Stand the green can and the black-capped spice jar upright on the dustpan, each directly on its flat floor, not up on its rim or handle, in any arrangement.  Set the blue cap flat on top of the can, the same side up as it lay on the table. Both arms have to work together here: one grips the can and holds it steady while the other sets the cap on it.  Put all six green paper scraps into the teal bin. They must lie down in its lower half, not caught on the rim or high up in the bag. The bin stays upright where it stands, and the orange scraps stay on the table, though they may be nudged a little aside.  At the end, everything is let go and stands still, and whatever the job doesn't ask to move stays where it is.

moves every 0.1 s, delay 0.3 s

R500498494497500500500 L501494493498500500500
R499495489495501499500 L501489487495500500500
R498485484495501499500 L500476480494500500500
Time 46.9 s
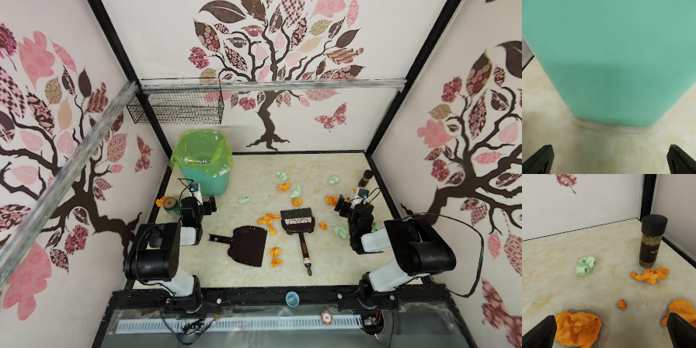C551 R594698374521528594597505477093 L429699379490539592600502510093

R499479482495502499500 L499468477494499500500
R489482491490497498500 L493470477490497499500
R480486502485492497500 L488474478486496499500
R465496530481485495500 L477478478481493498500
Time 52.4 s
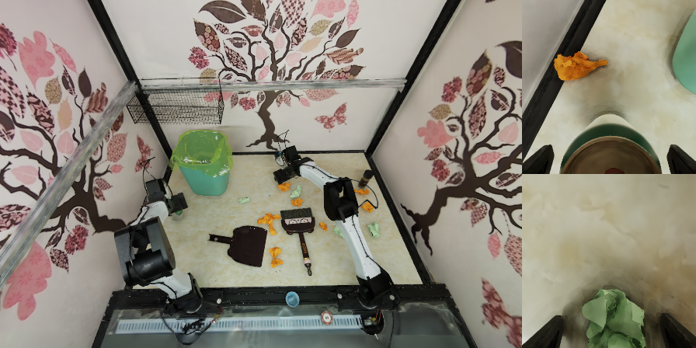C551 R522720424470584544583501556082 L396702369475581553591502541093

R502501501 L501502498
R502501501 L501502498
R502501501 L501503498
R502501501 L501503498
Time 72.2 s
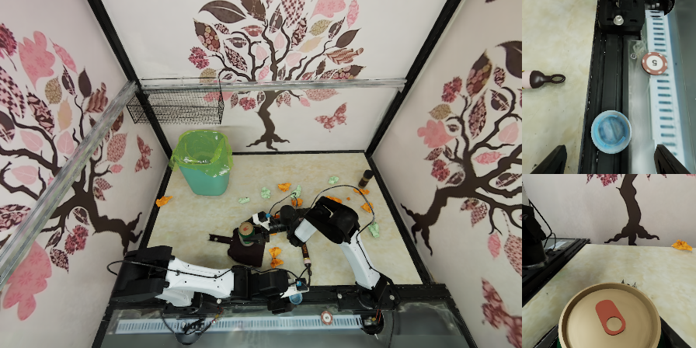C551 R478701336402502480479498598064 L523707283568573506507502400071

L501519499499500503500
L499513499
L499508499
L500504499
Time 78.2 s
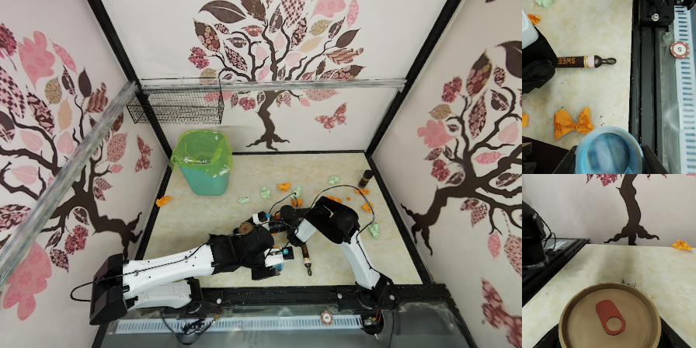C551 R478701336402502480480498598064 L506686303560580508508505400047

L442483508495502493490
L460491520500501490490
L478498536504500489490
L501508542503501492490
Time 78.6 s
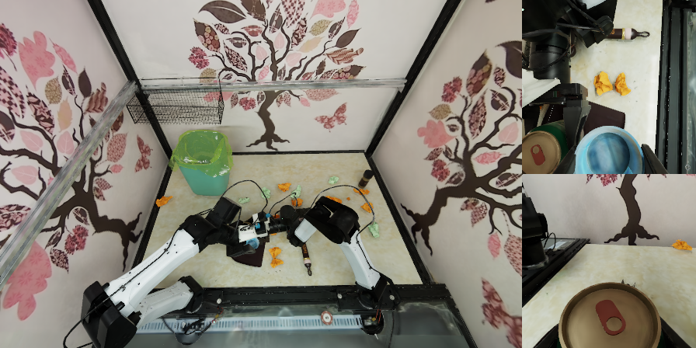C551 R478701336402502480480498598064 L485680318559580512514504401047

L514512546503501495490
L519514541503501496490
L519515536502500496490
L513517517498500497490
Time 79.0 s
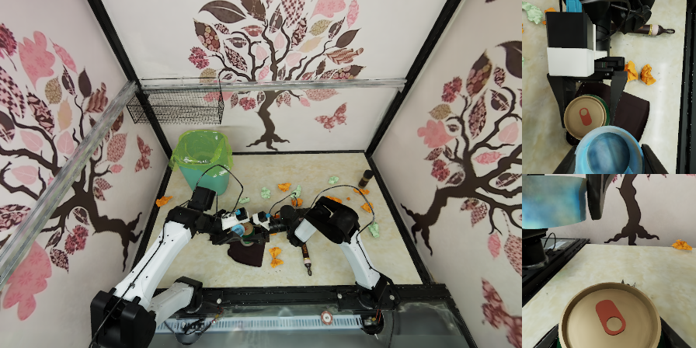C551 R478701336402502480480498598064 L476680329563576517521505402047

L508519502494500498490
L505515495494500499490
L504515493493500499490
L503515493493500499490
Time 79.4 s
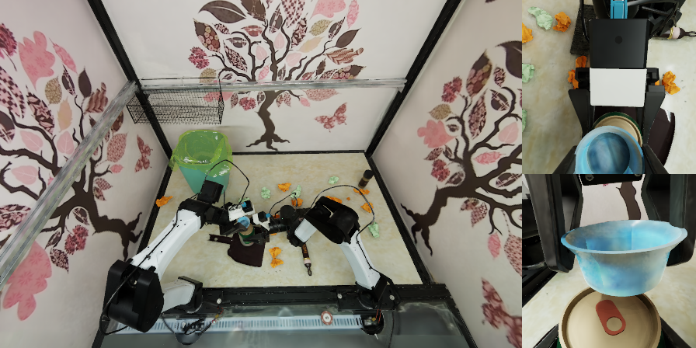C551 R478701336402502480480498598064 L480684338564575519520507402047

L502515493493500499490
L502515493493500499490
L502515493492500499490
L502514493493500499490
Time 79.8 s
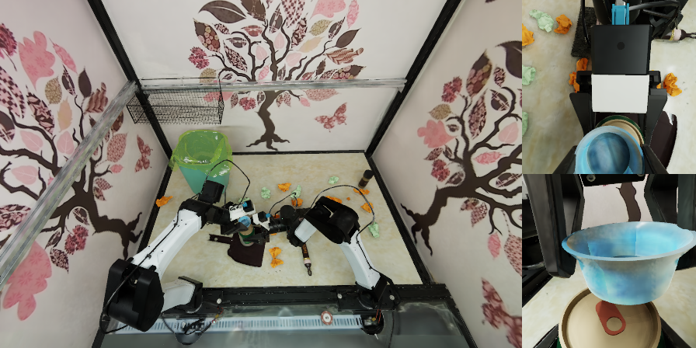C551 R478701336402502480480498598064 L480684339564575519520508402047

L502514493493500499490
L502513493493500499490
L502513493493500499490
L502513493493500499490
L502513493493500499490
L502513493493500499490
L502511494494500499490
L501507495496500499490
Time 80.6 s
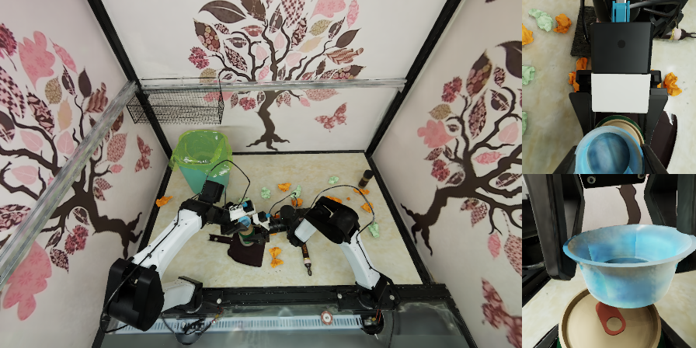C551 R478701336402502480480498598064 L480685339564575518520507402047

L501502497
hold
hold
hold
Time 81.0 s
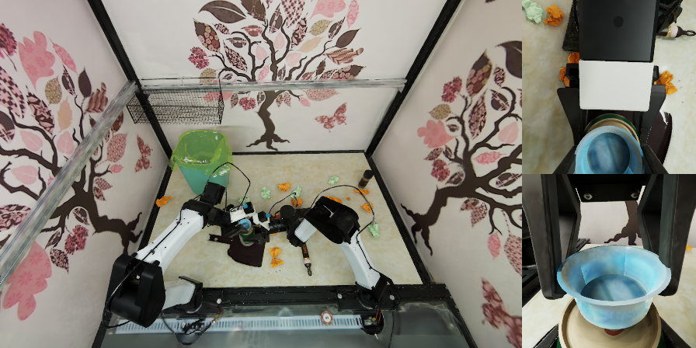C551 R478701336402502480480498598064 L480688337564575515520502402047

L502502503502500499490
L502505507503500499490
L502507507503500499490
L502508506
L500509500499500500490
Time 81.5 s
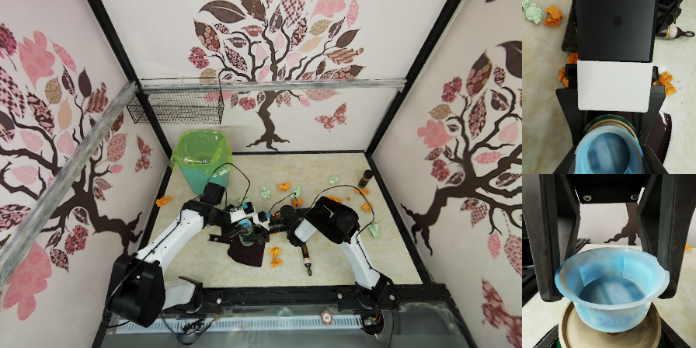C551 R478701336402502480480498598064 L481688337564575515520502402047

L499509496496500501490
L499504497497500501490
L498500498
L499499498499500501520
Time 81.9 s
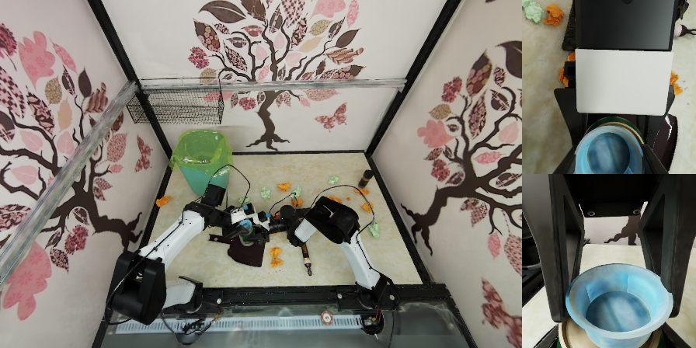C551 R478701336402502480480498598064 L481691338565574515520502402047

L500498499500500501520
L499499497499500501514
L498500495
L489491490496501502500
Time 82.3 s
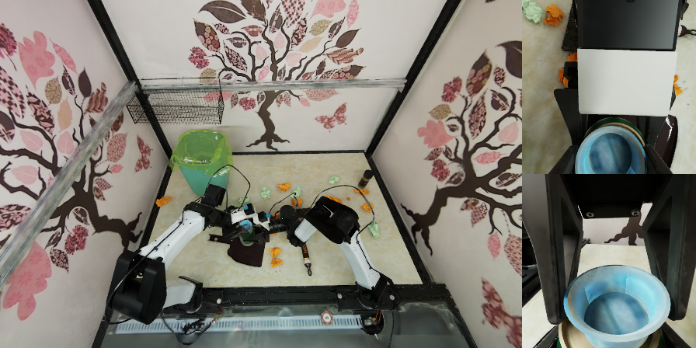C551 R478701336402502479479498598064 L481691338565574515520503402058

L481481485495502502500
R499499501499500500530 L472468485494503503500
R499499501500500500530 L467456488495504503500
R500497500501499501518 L476466517498507511500
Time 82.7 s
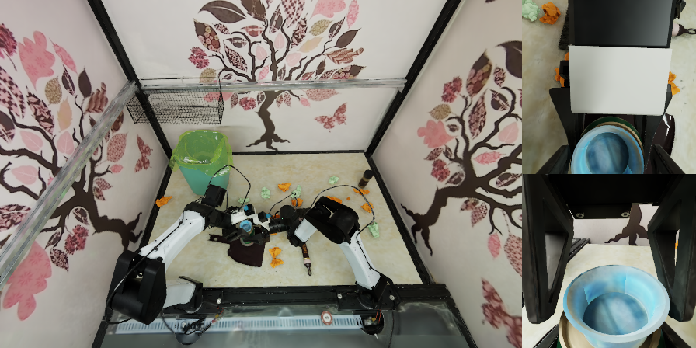C551 R478701336402502479479498598064 L480691336564576512520499402065

R500495500502499503500 L487482542498509518500
R512488502504498504500 L496506563497508524494
R524482504505497505500 L497521569497506526494
R542479507505498505500 L494531566499503526493
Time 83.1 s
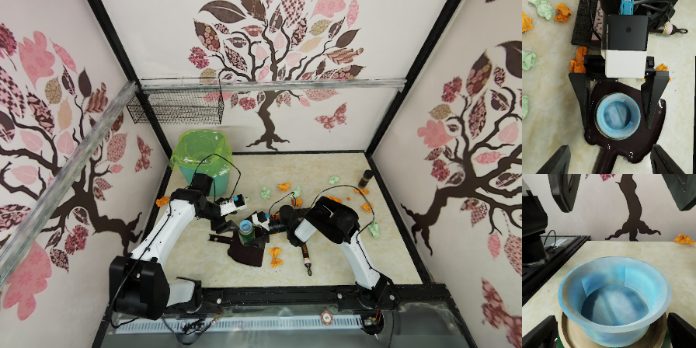C551 R478702336402505479479501598092 L473679341562578512519500402065

R552472508507498506500 L491536565500502525500
R554470522506506505500 L487543560500501524495
R552474535504515503500 L485547558499501524500
R551482551501525500500 L489549548502500518500
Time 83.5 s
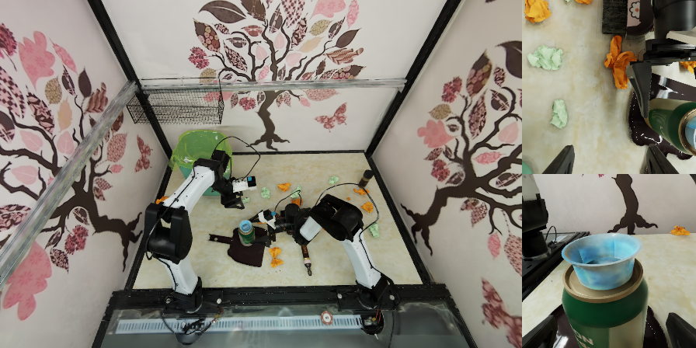C551 R487703339402506481481505598092 L476686365546589506513500401058

R550488560498533497500 L494549540505500513500
R553492564497536496496 L498545523505500508500
R556493563496538495500 L502542517505501504500
R561495559495538495495 L499538507502500503500
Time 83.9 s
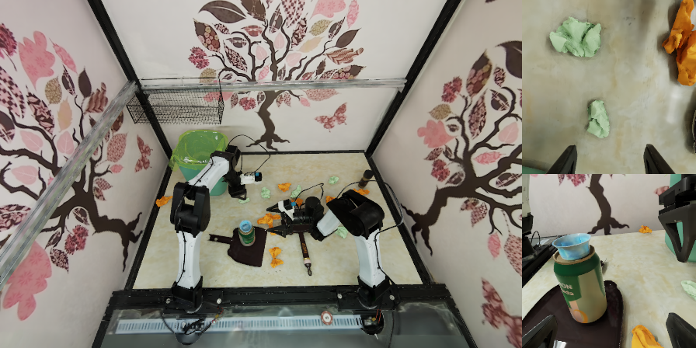C551 R505699352400507499500506600092 L475702384530595505512501401054

R565495555495537495500 L497535501500500504500
R569495550495537495500 L494527499499499504500
R572495547495537494500 L493522498498499504500
R574494542495536494500 L491516497498499504500
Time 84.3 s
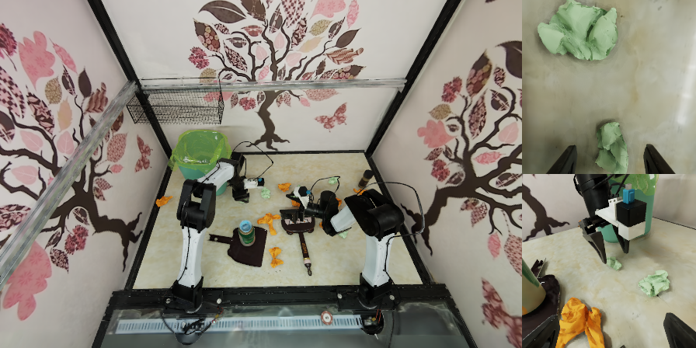C551 R523700371409516537539512591087 L477715387529595508510505401054

R576493538495535494500 L491511496497499504500
R579492533495535494495 L491508493496499505500
R581491530496535494495 L490507492495499505500
R583488526497535493495 L490507492495499505500
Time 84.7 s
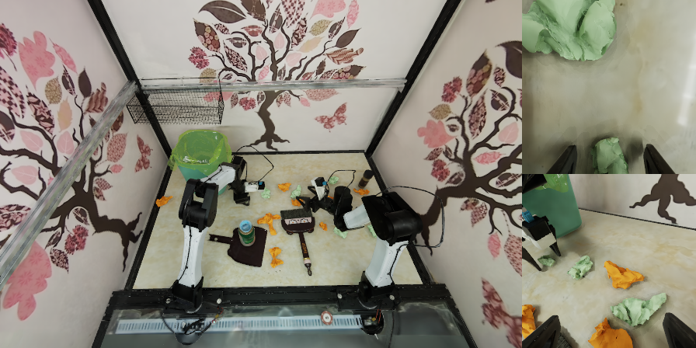C551 R546700385431527567571514569087 L477720387529596507510504401054

R584486523497534493500 L490507492495499505500
R585482518498534493500 L491506493496499505500
R586481514498534493500 L491506494496499505500
R585481508498533492500 L492505495497499504500
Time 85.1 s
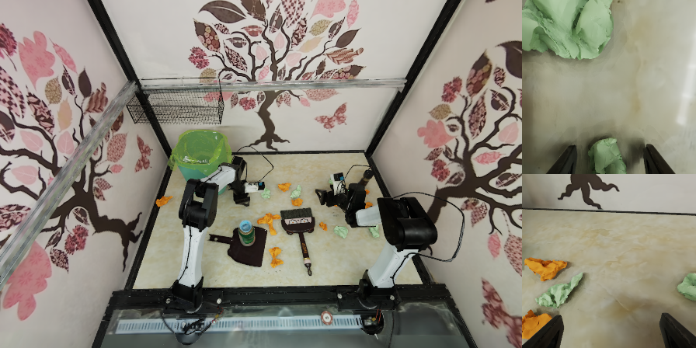C551 R571703392461540583592513537081 L477720387528596506510504401054

R585481505498532492500 L492504496498499504500
R575480502499528492495 L493503497498499504500
R566478501501525493495 L493503497498499504500
R548477502503518494500 L493503497498499503500
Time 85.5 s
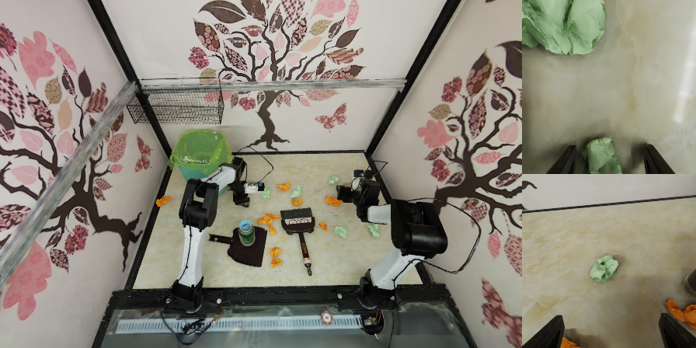C551 R597703393494550587600507503080 L476721386527596505510502401054

R536475504505513495500 L493503497498499503500
R520474507507507496500 L493503497498499503500
R508473510509502498500 L493503497498499503500
R503473511510500498500 L493503497498499503500
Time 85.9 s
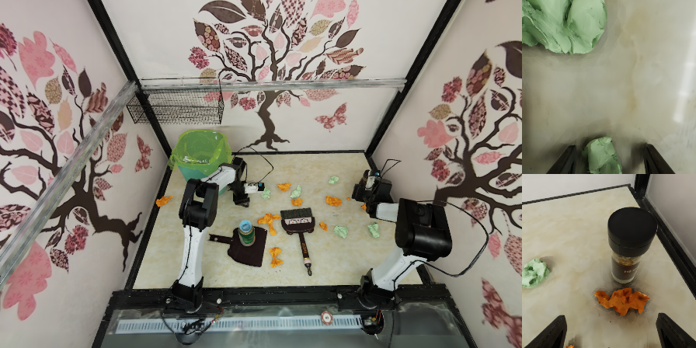C551 R616704391518556581598500479076 L476721386527596505510502401054

R503472512510500498500 L494503498498500503500
R503472512510500498500 L496503498
R503472512510500498500 L497502499
R503472512510500498500 L498502500
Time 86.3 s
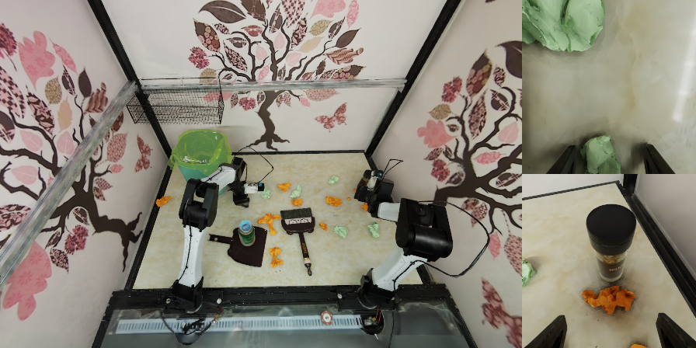C551 R618705390521557579597499476076 L476721385526596504511501401054

R503472512510500498500 L498502500
R503474511510500498500 L498502500
R502479510509500498500 L497502501
R501487507506500499500 L497502501
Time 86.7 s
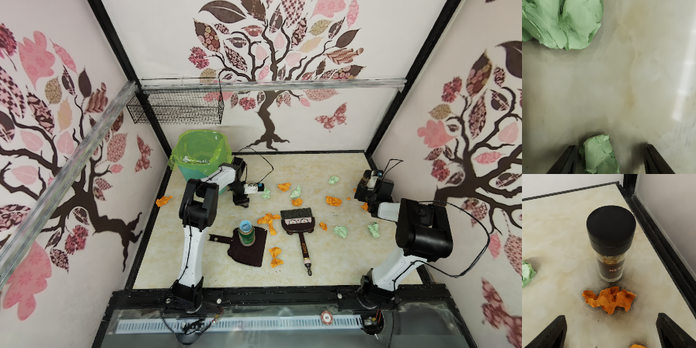C551 R618704391521557580597499475076 L476721385526596504511501401054

R501492504504500500500 L498502501
R501494504 L498502500
R501494503 L498502500
R501494504 L498502501
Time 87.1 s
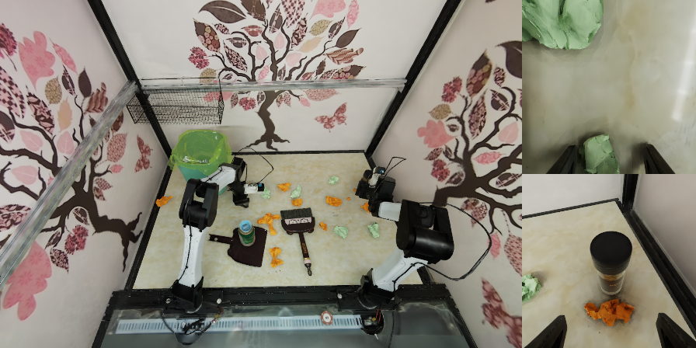C551 R619699393522552583597499475076 L476721385526596504511501401054

R500494503 L497502501
R500494503 L497502501
R501494503 L498502500
R501494503 L498502500
R500494503 L498502500
R500494503 L497502501
R501494503 L497502501
R505494515505500499500 L498504500499500502460
R508494527508500498500 L498507499499500502460
R512503537507500498500 L498507498499500501465
R512519538503500499500 L498507499499500501479
R511528534 L498505498498500501479
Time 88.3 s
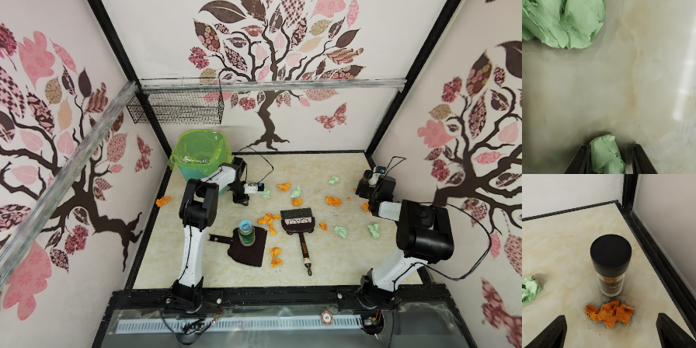C551 R619698394522550584597499475076 L476721385525597504511502401028

R510528530 L498503497498500501479
R508524524499500500500 L500487499502495501490
R506522519 L502472502506489500490
R504517511498500500500 L502448498509481499490
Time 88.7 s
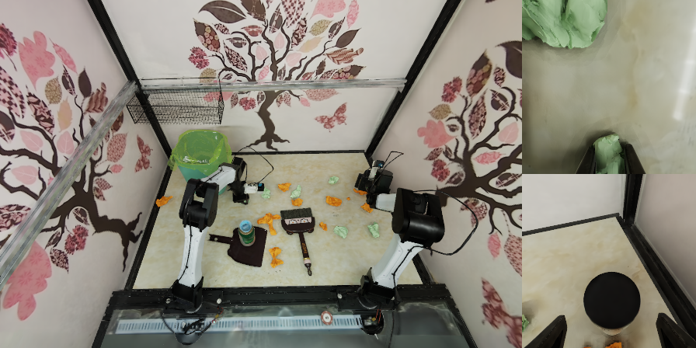C551 R623701406522547585597499475076 L476721386525597504511502401022

R502515505 L503424495512475498490
R501515500 L507402499517473494490
R500517497497500501500 L507394501519472492490
R500517497497500501500 L502399503519475490490
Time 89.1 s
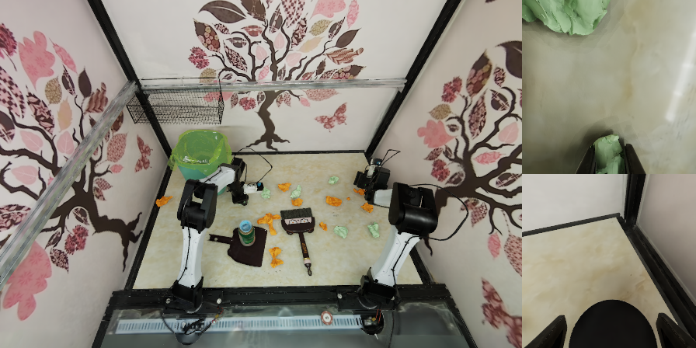C551 R624705412522547585597499475076 L474717383523597507522502402022

R500518497497500501500 L497405506518478490490
R500517497497500501500 L496406513520482490490
R500518497497500501500 L496399520523486490490
R500517497497500501500 L490397525525487489490
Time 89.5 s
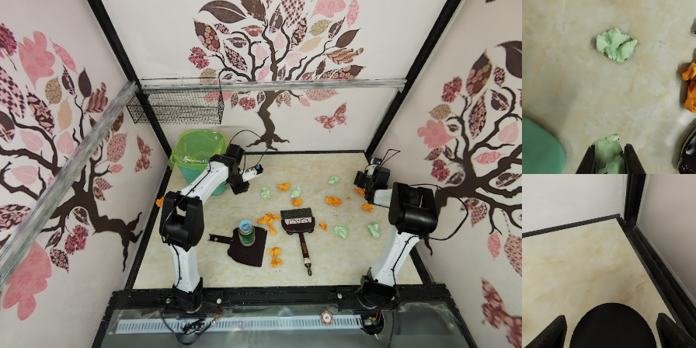C551 R624705412523547586597499475076 L476688383524592529546516412022

R500517497497500501500 L485399528525488489490
R500518497497500501500 L464408531522480488490
R500518497497500501500 L449415533519473486490
R500518497497500501500 L433434532513464484490
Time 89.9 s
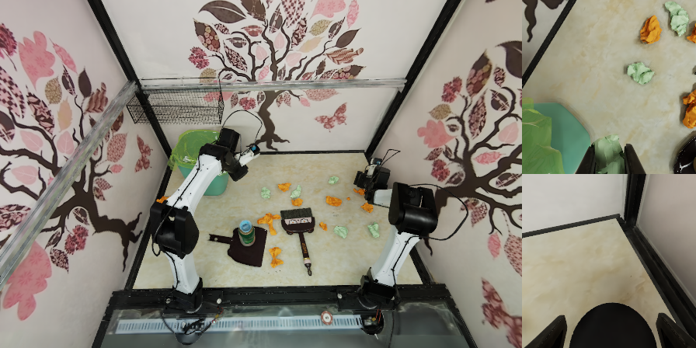C551 R624705412523547586597499475076 L476664389527583548559526423022

R500518497497500501500 L424453531508459482490
R500517497497500501500 L420477526503456480490
R500515497497500501500 L419490523501456479490
R500509498 L431505525502462482490
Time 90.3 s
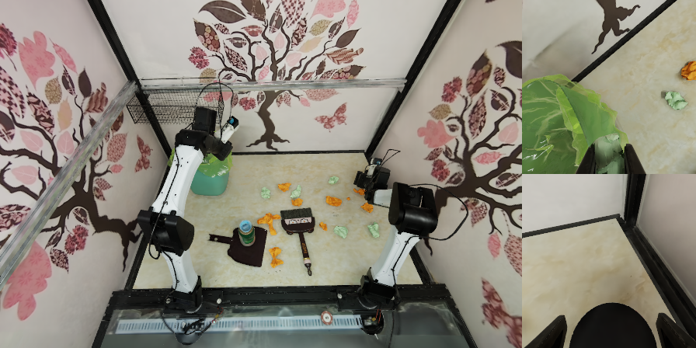C551 R624705412522547585597499475076 L459642400519571568581528448022

R500506498 L443512530505469486490
R500505499 L469530530502482493490
R500505499 L488544530499493497490
R500506498 L499557520491498500490
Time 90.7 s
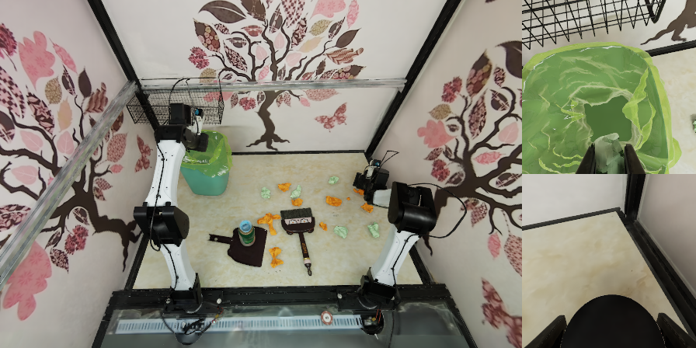C551 R624708412522548585597499475076 L434644406501573569599510487022

R500505498 L501561511485500500490
R500505499 L502558504482500501490
R500506498 L502555499479500501490
R500505498 L502547499482500501490
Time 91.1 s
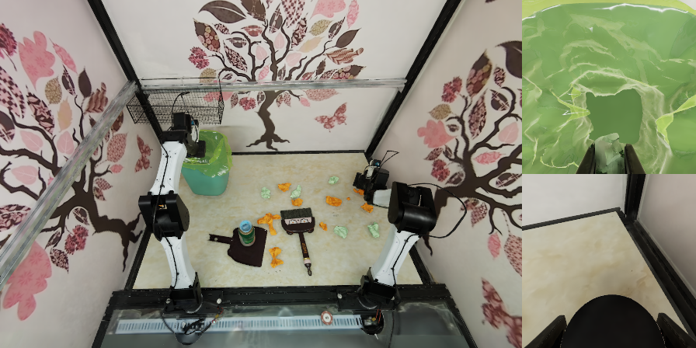C551 R624708412522548585597499475076 L429664411498581558600505497022

R500506498 L502542498483500501490
R500505499 L502540496485501501490
R500505499 L502539496487501501490
R501505498 L502539494488501501490
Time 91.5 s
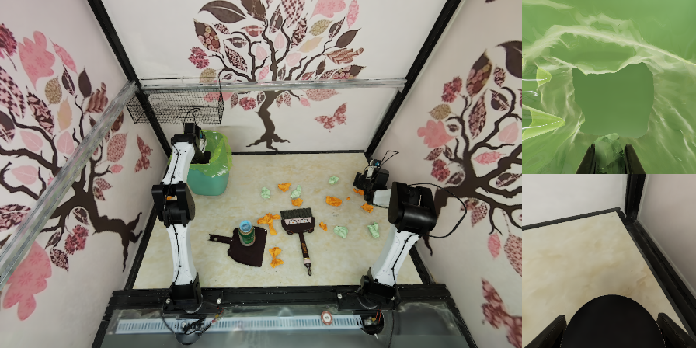C551 R624708412522548585597499475076 L429686411499593536600503496022

R500505498 L502538493488501501490
R500505499 L502530498492501501490
R500506499 L502523500494501501490
R500505499 L502509502
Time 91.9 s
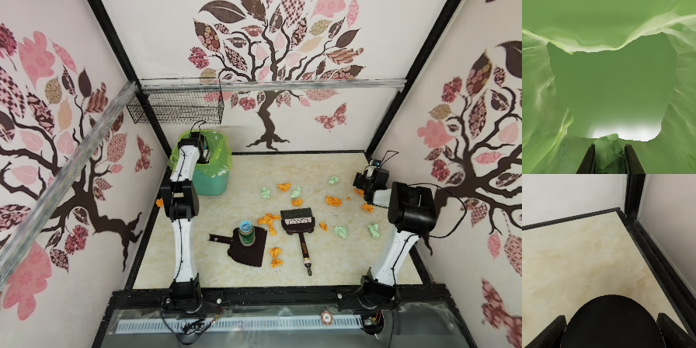C551 R624708412522548585597499475076 L429702408499598518600501496022

R500505499 L502498504
R500505499 L502492504503501502490
R500505499 L502491504503501502490
R500505499 L501491504503501502490
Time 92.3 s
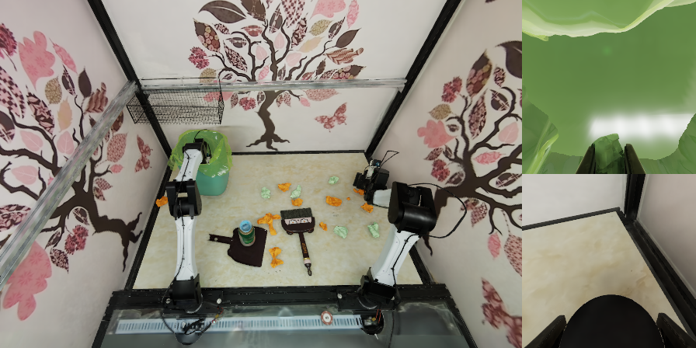C551 R624708412522548585597499475076 L429712407500600509600500496022

R500505499 L501491504503501502490
R500505499 L501491504503501502490
R500503499 L501491504503501501490
L501491504503501501490
L502491505503501501490
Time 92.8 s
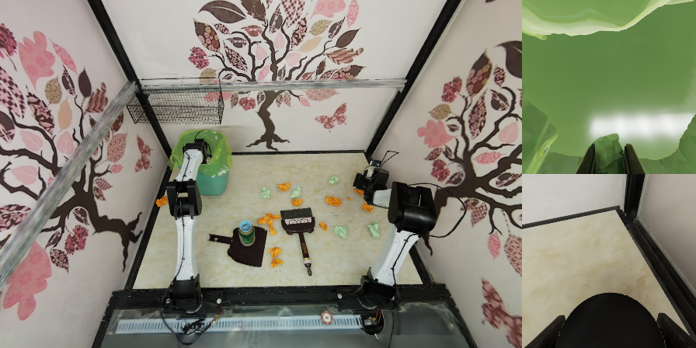C551 R625708411522549584597500475076 L429712407499600509600501496022

L502491504503501501490
L502491504503501501490
L502491505503501501490
R500500500500500500460 L501489513507501502530
R500499500500500500460 L501488522511501502530
R500499500500500500472 L501488518509501502524
R500499501501500500490 L501488511506501501500
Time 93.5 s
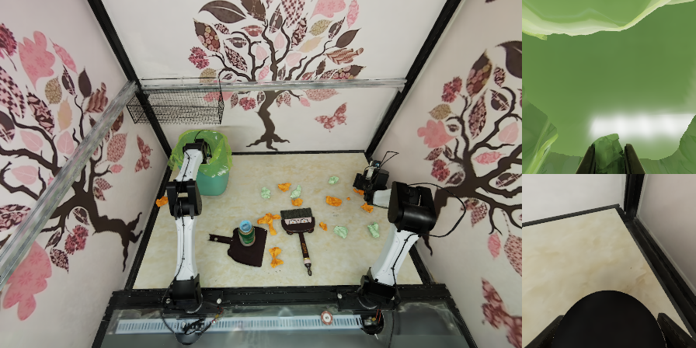C551 R625709411522549584597500475066 L429712407499600509600501496024

R500499500500500500491 L501477511509501501500
R499499499500500500491 L502466516513501501500
R499488498499500500491 L502453517516501501500
R499476497498500500490 L502438518519501501500
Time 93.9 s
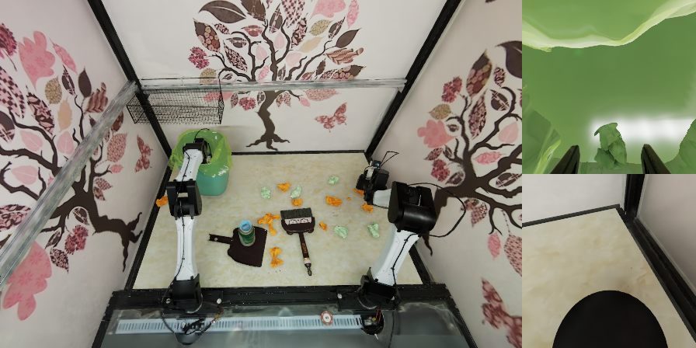C551 R625709411522549584597500475038 L429712409499599512600501495050

R496459495496499501490 L502425518522501501500
R493443494496499501490 L502422517523501501500
R476431498500497500490 L502423515524501501500
R460425502505495498490 L502426515525501501500
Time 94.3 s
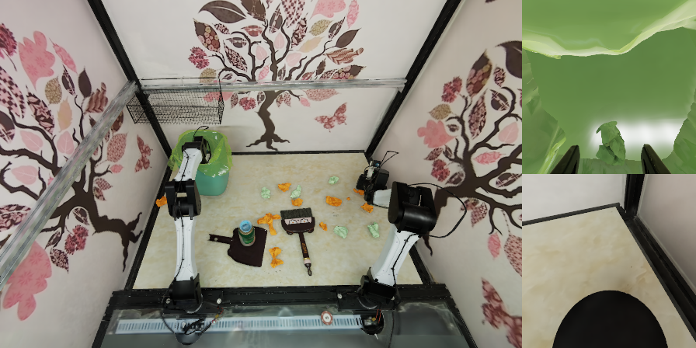C551 R624709410522552583597500475038 L429707410499598518600502496050

R438438501508491498490 L501425515527501501500
R422453500508488499490 L501421517529501501500
R418468491507488499490 L501416515531501501500
R420478483505488500490 L501413513532501501500
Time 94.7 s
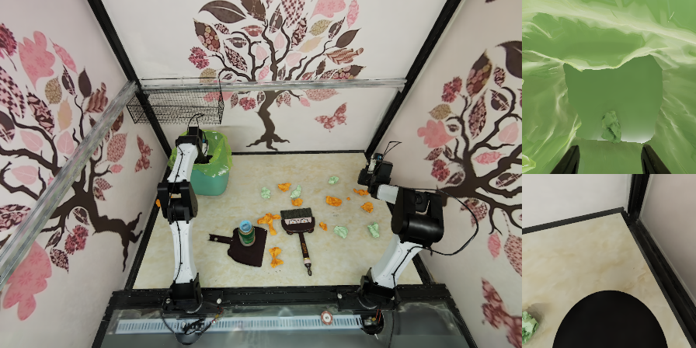C551 R618695409519555581597500478038 L429691412498594533600504496050

R424480475504489500490 L501413506530501500500
R426477473505489500490 L501413502528501500500
R429475468506489500490 L503414495524501500500
R430476465506489501490 L504416487520501500500
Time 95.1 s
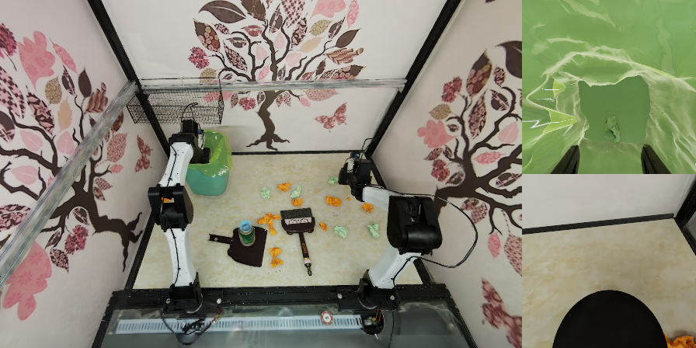C551 R590692406504554584600500495037 L429675413497586550600506496050

R433479460506488501490 L510420486517501499500
R436480457505488501490 L516422486516502499500
R439481452505488501490 L534431490515504498500
R442480449505488501490 L553443492514507497500
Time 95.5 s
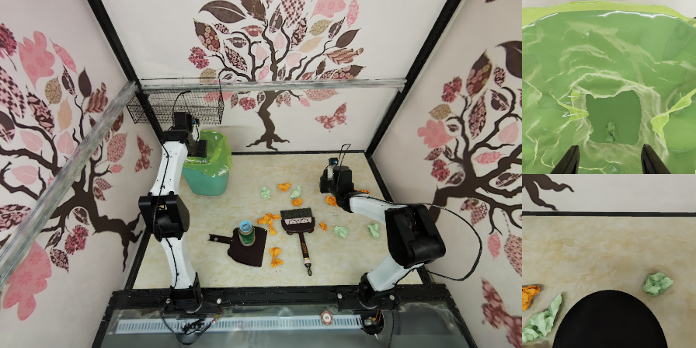C551 R565691395490554583599500512037 L430658410497578562600506497050

R445482445505487502490 L568458494511509496500
R448483443505487502490 L571467495510509495500
R450485442504486502490 L565476493507508496500
R450485442504486502490 L560484492505506496500
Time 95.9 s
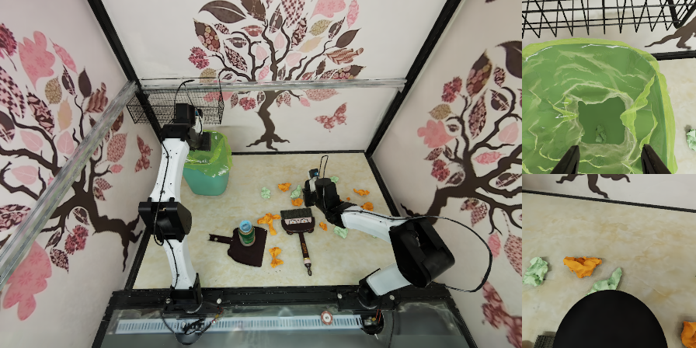C551 R543690379475554580595500530037 L441646408502574567600504492050

R449486443504486502490 L556495490501506497509
R448487444504486502490 L555506490498505498509
R445485447504487504490 L551518490494505499511
R442482450505488505490 L549526490492504501507
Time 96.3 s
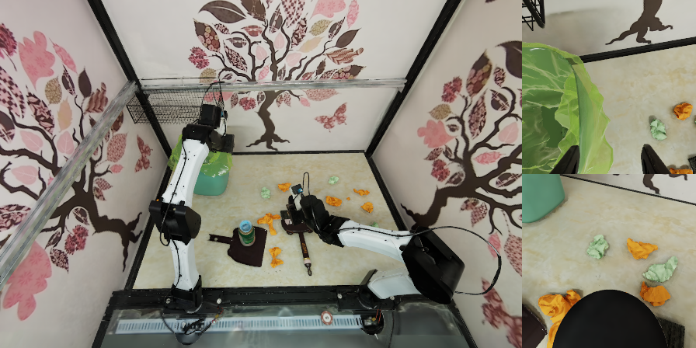C551 R522689356456554572586500552037 L466646404514575564598500479054

R440482453505489506490 L545530489491504502510
R437479454505489507490 L543531488491503503507
R442484460505491510490 L539533489491502503509
R448491465505493513490 L537537491491500504506
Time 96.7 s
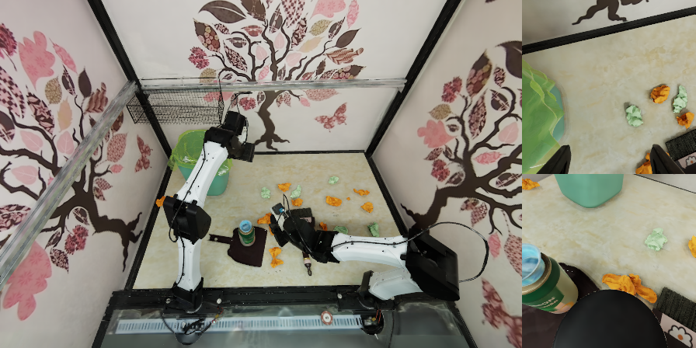C551 R506690339444554563575499566037 L481657399517583554596498472066

R464505481505497514490 L531548495491498504507
R476513493505500514490 L528558498490495505500
R488515501504502512490 L520564507492492505500
R494517503504502508490 L514569516494489505500
